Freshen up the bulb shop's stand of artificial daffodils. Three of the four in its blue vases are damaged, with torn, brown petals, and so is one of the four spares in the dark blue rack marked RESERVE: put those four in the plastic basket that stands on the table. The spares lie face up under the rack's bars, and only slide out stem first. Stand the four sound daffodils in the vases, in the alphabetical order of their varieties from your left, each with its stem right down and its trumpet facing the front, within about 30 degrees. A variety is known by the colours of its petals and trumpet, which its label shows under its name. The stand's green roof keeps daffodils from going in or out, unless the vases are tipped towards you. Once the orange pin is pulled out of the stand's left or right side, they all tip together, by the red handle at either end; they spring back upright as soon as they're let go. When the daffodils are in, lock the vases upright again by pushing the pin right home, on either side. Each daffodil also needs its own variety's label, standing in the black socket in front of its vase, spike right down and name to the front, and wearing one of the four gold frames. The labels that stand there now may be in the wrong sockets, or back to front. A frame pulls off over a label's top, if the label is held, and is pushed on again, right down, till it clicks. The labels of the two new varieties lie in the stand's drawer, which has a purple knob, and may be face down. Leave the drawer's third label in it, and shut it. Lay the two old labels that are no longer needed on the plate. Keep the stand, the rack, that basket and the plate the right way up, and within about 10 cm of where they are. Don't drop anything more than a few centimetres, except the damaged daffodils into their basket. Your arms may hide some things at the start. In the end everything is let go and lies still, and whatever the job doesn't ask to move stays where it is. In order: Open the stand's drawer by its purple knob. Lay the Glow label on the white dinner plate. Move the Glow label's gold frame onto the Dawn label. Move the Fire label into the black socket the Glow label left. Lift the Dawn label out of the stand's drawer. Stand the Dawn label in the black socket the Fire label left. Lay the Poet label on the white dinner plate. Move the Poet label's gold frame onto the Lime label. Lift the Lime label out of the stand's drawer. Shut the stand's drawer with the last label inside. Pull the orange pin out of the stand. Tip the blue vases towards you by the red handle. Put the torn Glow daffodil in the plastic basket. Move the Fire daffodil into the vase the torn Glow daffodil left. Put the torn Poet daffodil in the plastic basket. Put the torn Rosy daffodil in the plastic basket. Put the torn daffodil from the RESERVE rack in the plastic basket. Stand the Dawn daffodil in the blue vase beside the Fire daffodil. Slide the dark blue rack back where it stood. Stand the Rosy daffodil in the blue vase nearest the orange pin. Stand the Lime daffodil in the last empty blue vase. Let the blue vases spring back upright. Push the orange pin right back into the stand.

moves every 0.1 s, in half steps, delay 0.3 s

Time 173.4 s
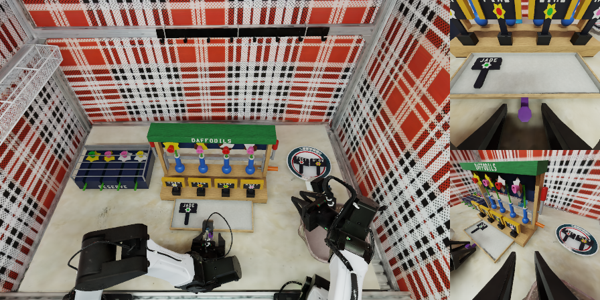C550 R556670352450535580585502552029 L489713340503550587600501496055

hold
L502498500500500500460
L502498500500500500460
L502498500500500500464
L500498500500500500484
L500498500500500500485
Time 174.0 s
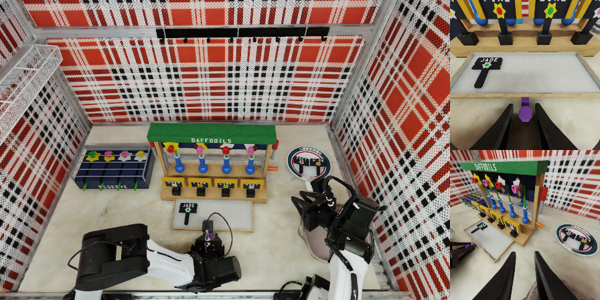C550 R556670352450535580585502552029 L489713340504550586600500496017

L500498500500500500485
L500498500500500500485
L501498530
L502498560
L503498587
L505498599
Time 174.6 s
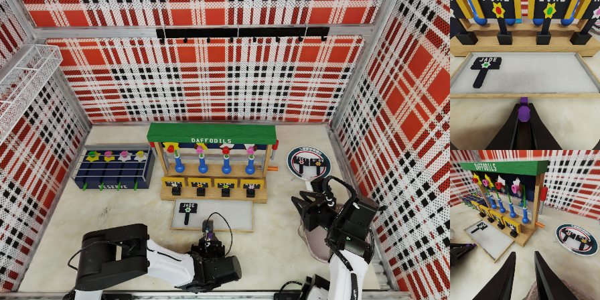C550 R556670352450535580585502552029 L489713340504550586600500496016

L506498594504500501490
L507498584
L504498568
L504500558
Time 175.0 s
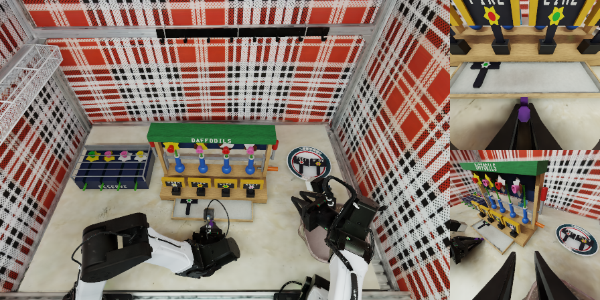C550 R556670352450535580585502552029 L489713353504551586600500496016

L503500550
L502500546
L503500540
L502500532
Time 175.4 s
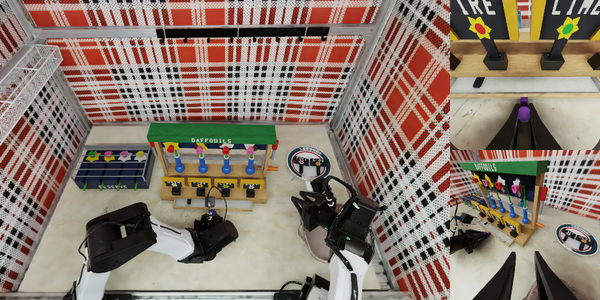C550 R556670352450535580585502552029 L490713361504551586600500496016

L503500528
L503500528
L501500530
L502500532
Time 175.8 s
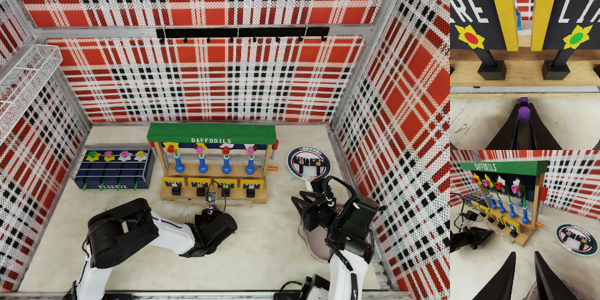C550 R556670352450535580585502552029 L490713365504551586600500496016

L502500526
L502500522
L501500516
L503500516
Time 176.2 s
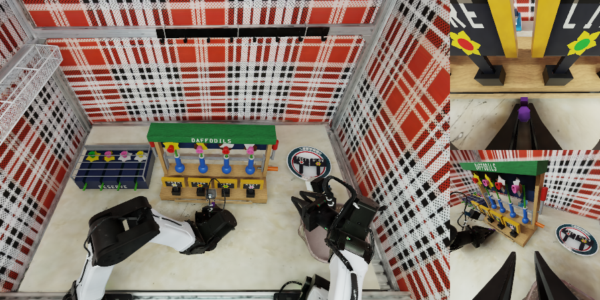C550 R556670352450535580585502552029 L490713367504551586600500496016

L500500514
L500500514
L502500512
L501500508
L501500506
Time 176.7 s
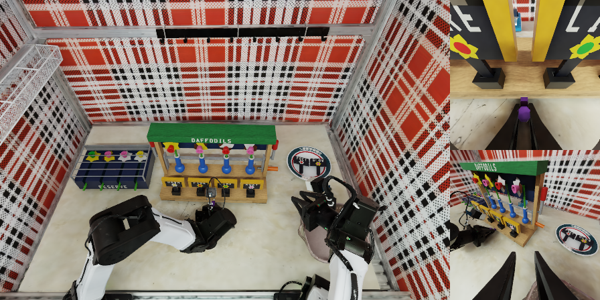C550 R556670352450535580585502552029 L490713369504551586600500496016

L501500506
L501500506502500500525
L501500506502500500525
L501500506502500500520
L506492501
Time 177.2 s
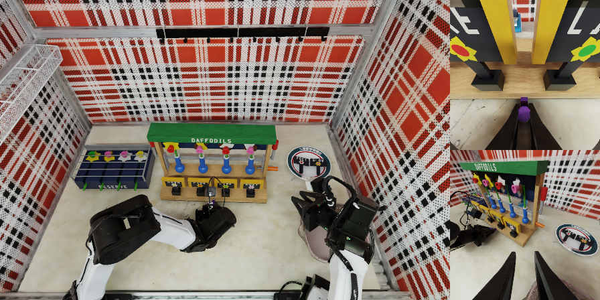C550 R556670352450535580585502552029 L490713369504551586600501495019

L510488500503500493500
L508490499503500493500
R504514524485516517508 L512460474501502496491
R508528545467530532508 L511430449500502498491
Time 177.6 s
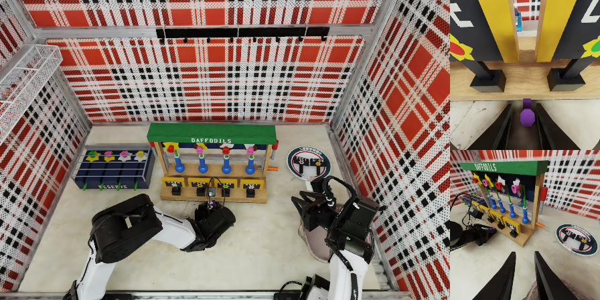C550 R556670352450535580585502552029 L489714370502551586600503495039

R514540567455546544505 L515388459494502511494
R524546577450560551500 L519358478487500520500
R531536582454570553500 L493352497479500530500
R531526584463576553500 L458366493469504542500
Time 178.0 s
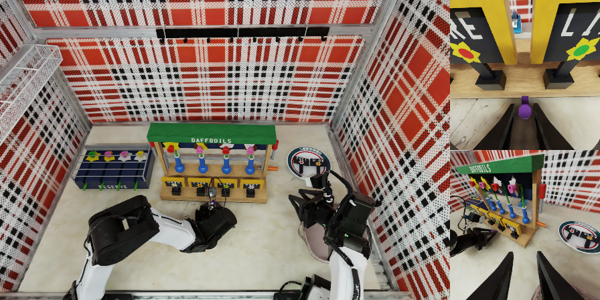C550 R555673357451539578587518546037 L491708366504551586600504494031

R527518587471580554500 L409392481458510550500
R525514587475582555500 L388404477450516551500
R521508586482586558500 L373414471443524546500
R519504584488588561500 L368420466438532541500
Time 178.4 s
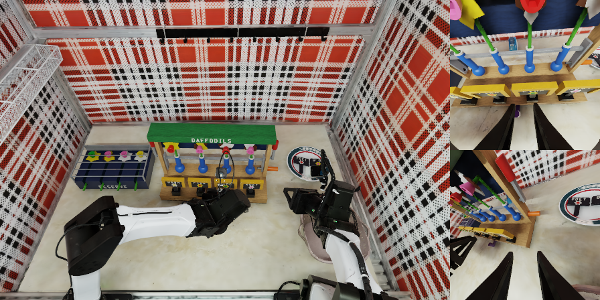C550 R555683367462551577586549511038 L494681368500555583599511493031

R512502579497588563500 L362432467432542532500
R509500576501588565500 L360442467429550523500
R504496570508586568500 L369462472429562510500
R501492565512586569500 L384474474431572498500
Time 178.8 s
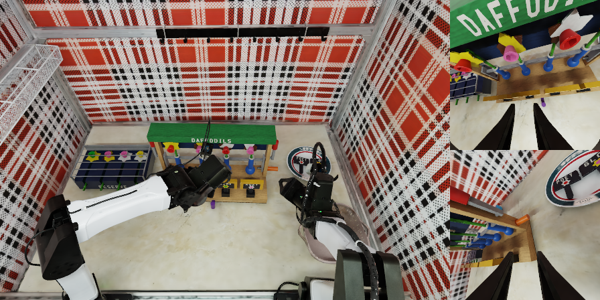C550 R553690376475555580567570473038 L476665371495572569595525481031

R498490557518586570500 L410490483442582480500
R497490551521584572500 L432496494453588465500
R507482539521566551500 L457506510471590452500
R519476527518546533500 L478510524486590442500
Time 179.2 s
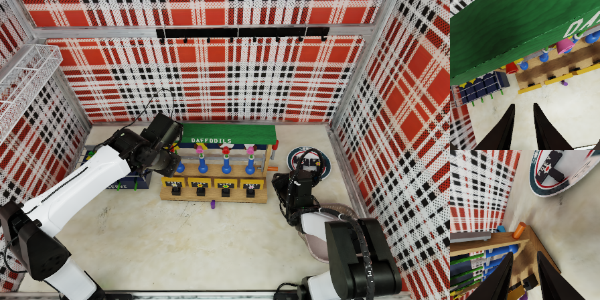C550 R548695384488553584529583452038 L451658376506589545588517455031

R525470518517532515500 L492514538504586438500
R520478513512520508500 L498506545519580434500
R516484507509514503500 L501490551539570432500
R513488506506510501500 L500476559553562430500
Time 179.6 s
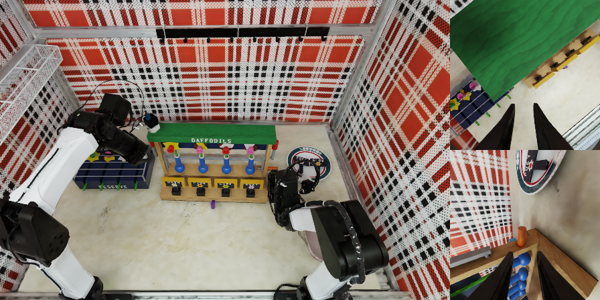C550 R547695388498547588501588453038 L437661384535589529570495429031

R511492504506508499500 L497472565561556431500
R507496503504506497500 L493478566563552428500
L505480542545540445500
L517470515532528460500
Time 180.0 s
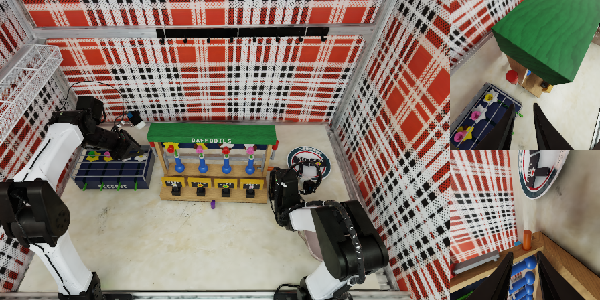C550 R549693389502545590496590456038 L430663395564570531548494413031

R498504498 L528454497522520474500
R498504498 L529452491514516477500
R498502498 L525460490509512480500
L522464488505510483500
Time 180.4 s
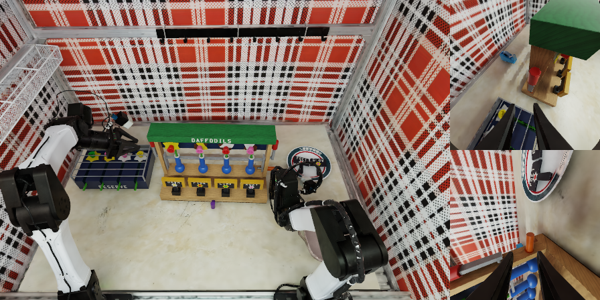C550 R549692389504543590496590457038 L427666402578554532537501407031

L520474486502508486500
L516480489500506488500
L512486490499504492500
L507490493
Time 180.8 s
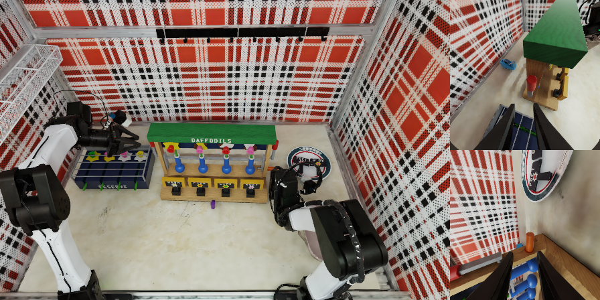C550 R549692389504543590496590457038 L429663402582548531534504406031

L503494495
L500496498
hold
hold
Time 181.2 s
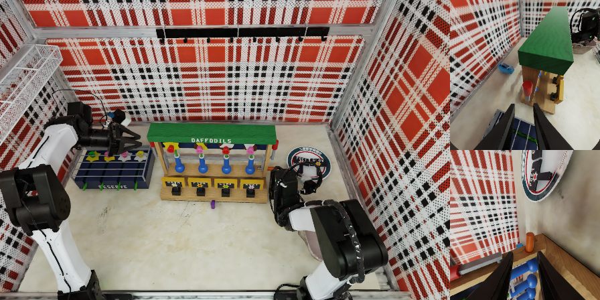C550 R549692389504543590496590457038 L430662401584545529532502405031

hold
R502514512 L523508504498504502500
R504522522 L542514507495508505500
R504526526 L550518508493510505500
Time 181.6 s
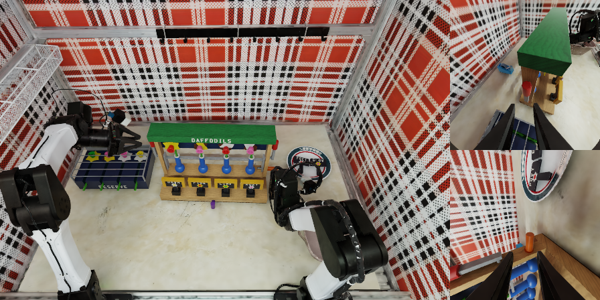C550 R549692389504544590496590456038 L430662401584545529532502405031

R505518532 L542530511490508504500
R506506535507500503500 L524548512487504504500
R508500535509502503500 L513554514485500505500
R507500531509502503500 L506550511485498505500
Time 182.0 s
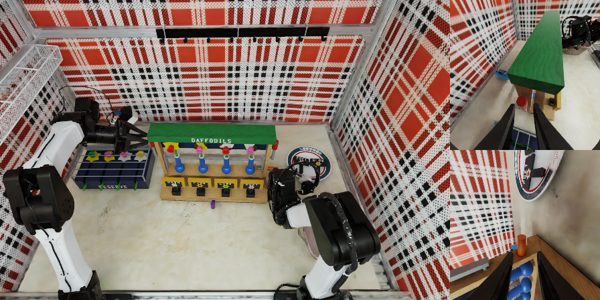C550 R548698391503547588498588453038 L439658401586545524525505403031

R508500525506502501500 L503544508487498504500
R510498525506502501500 L497538507489498504500
R510496525506502501500 L497536507489498504500
R510498525506502501500 L497536507489498504500
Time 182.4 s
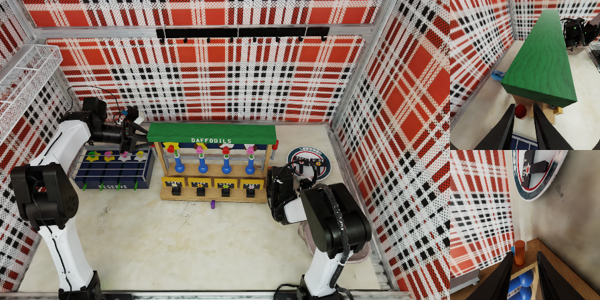C550 R548700395503547588498588453038 L441661402587545522523503403031

R510502523 L497536507489496504500
R509500517 L495530505491496506500
R510496512 L494520503494498503500
R510494508 L496512503
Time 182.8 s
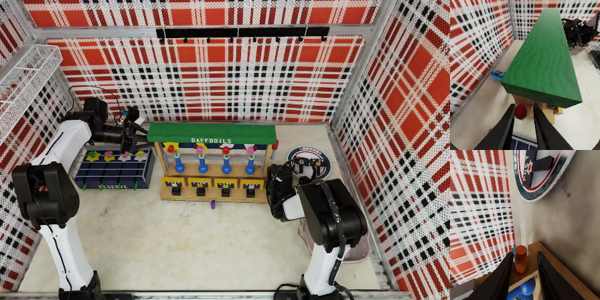C550 R548701398503546589498589454038 L441663402586546521523501403031

R510494508 L498510502
R509494507 L498506502
R509494507
R507496507
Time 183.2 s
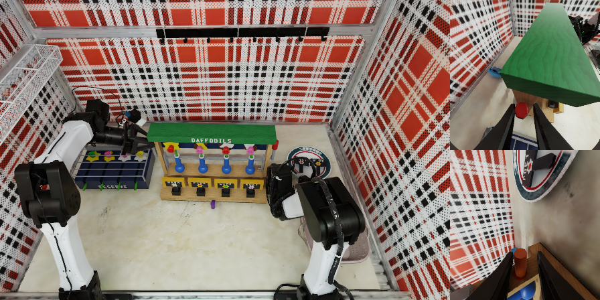C550 R548701399503546589498589454038 L440665402586547520524498403031

R505498505
hold
hold
hold
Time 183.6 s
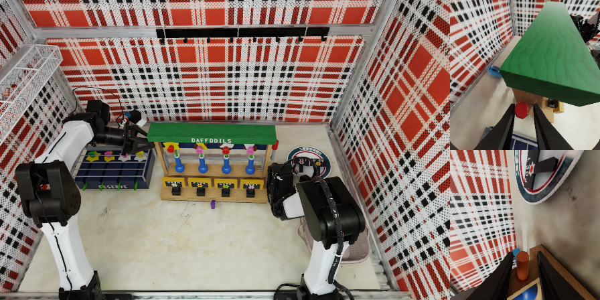C550 R549701400503544590497590456038 L440665402586548520524498403031

hold
hold
R500500498500500500495
R500500498500500500495
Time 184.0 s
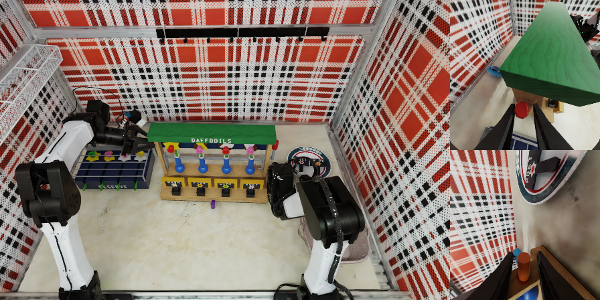C550 R549701400503544590497590456038 L440665402586548520524498403031

R500500498500500500494
R500502498500500500494
R500502498500500500494
R500502498498500500494
R500502498498500500494
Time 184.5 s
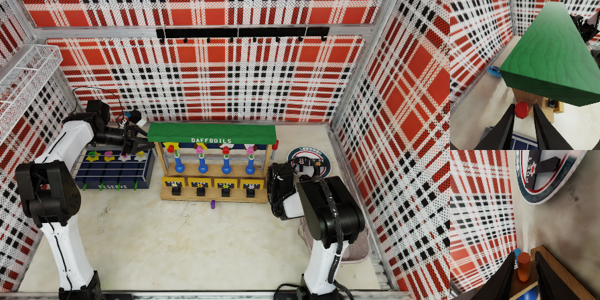C550 R549700400503544590497590456029 L440665402586548520524498403031

R500502498498500500494
R500502498498500500494
R500502498498500500494
R500502498498500500494
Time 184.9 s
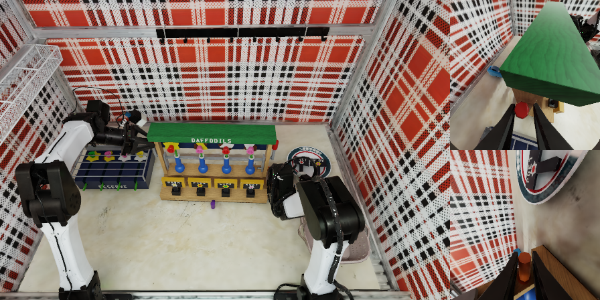C550 R549700400503544590497590457021 L440665402586548520524498403031

R500502498498500500494
R500504498498500500495
R500504498498500500495
R500504498498500500507
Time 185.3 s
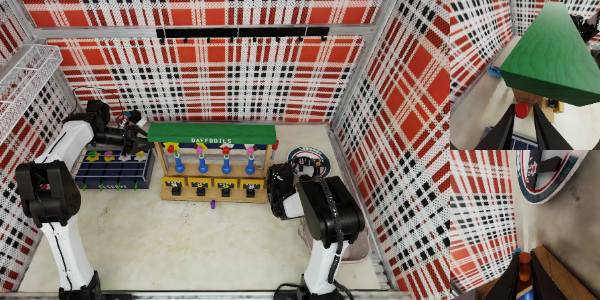C550 R549700400503543590497590457017 L440665402586548520524498403031

hold
R508502497
R513500496
R519500493
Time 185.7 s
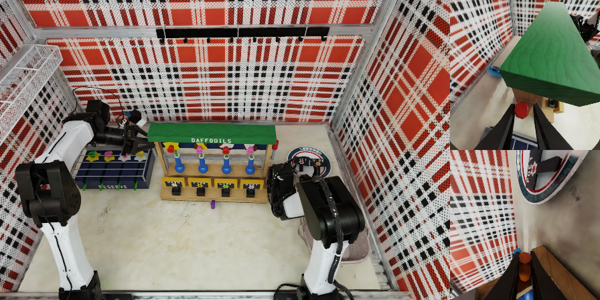C550 R549700400503543590497590457017 L440665402586548520524498403031

R525498492
R527496491
R525496490
R517494491
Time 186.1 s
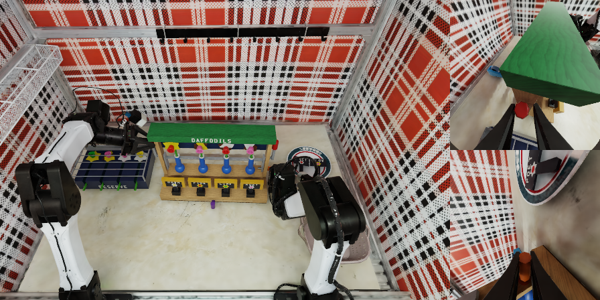C550 R551700400502544590496590456017 L440665402586548520524498403031

R515494491
R517492491
R515492491
R511492492
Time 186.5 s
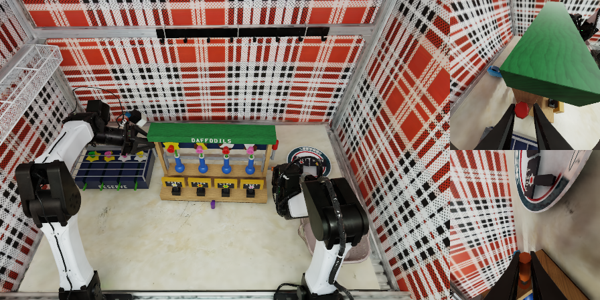C550 R554700400503545589495589455017 L440665402586548520524498403031

R503492493
R503494493
R503492493
R503494493
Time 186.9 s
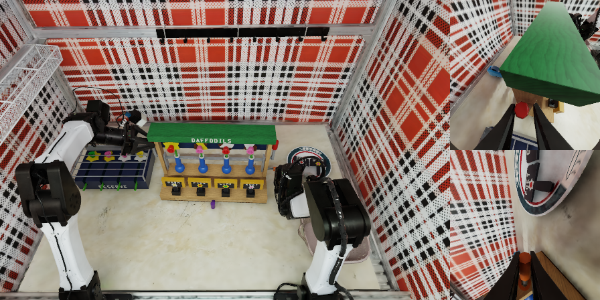C550 R556700399503545589495589455017 L440665402586548520524498403031

R501494494
R501496496
hold
hold
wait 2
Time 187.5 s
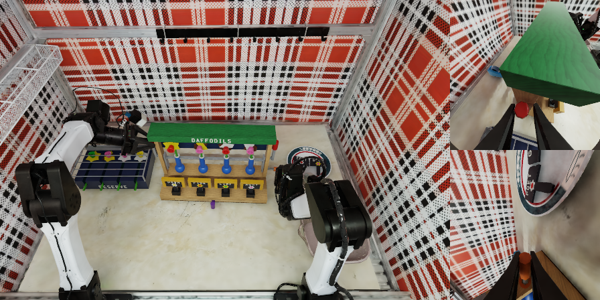C550 R556700398503545589496589456017 L440665402586548520524498403031

hold
L500500500500500500470
L500500500500500500470
L500500498498498500480
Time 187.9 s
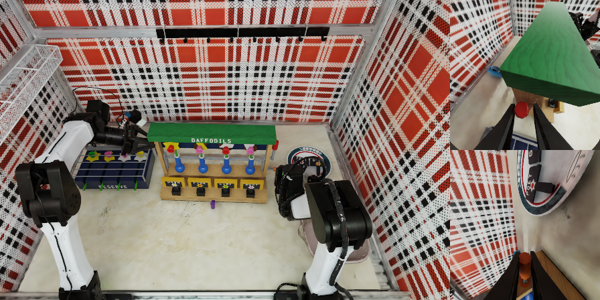C550 R556699398503544590497590456017 L440665402586548520524498403031

L499500496494498501480
L499500496494498501480
L496500487510498498490
L492500479526496498490
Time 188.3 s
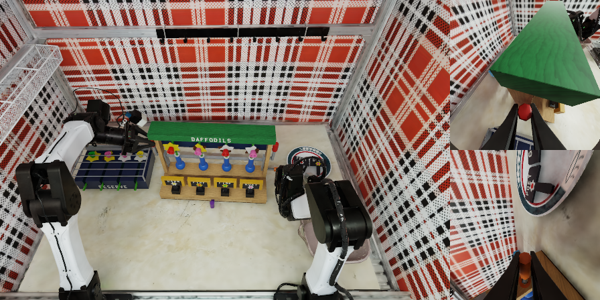C550 R556700398503544590497590456017 L441665403586547521523501403022

L495504468538496497490
L495504462540498497481
L495506460538498497482
L495506460538498497482
